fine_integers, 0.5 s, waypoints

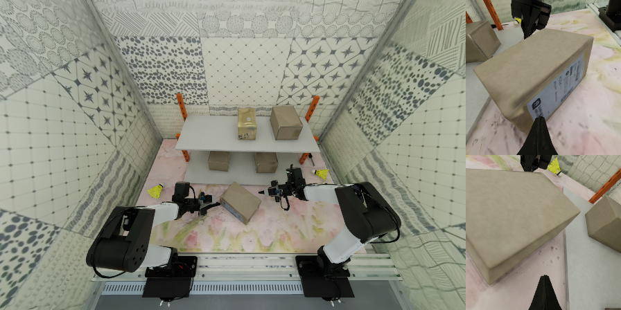R 297 -87 76, 9 91 -41, 89 11 44, 0. L 236 128 78, 15 -92 -35, -98 -10 -16, 0. Camera -36 57 783, 63 0 -77, 0 -100 0
29665,-8660,7570,-12626,-19016,-13032,0,23563,12780,7785,15168,-15272,12106,0

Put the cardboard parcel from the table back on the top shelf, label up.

24199,-11952,7885,-9845,-21207,-15009,92,27018,15910,8120,12064,-18938,15030,15
